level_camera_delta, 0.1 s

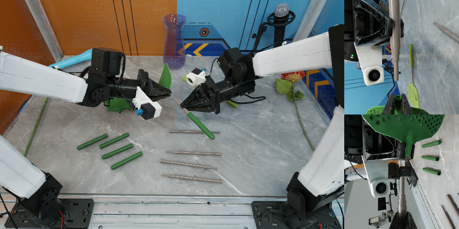R 37 387 395, -93 23 -29, 21 97 11, 9. L -18 391 454, 93 31 21, -27 95 -18, 8. Camera 541, 0 73 68, 100 0 0

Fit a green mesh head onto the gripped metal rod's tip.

R500500500500500500491 L501497501501500500496
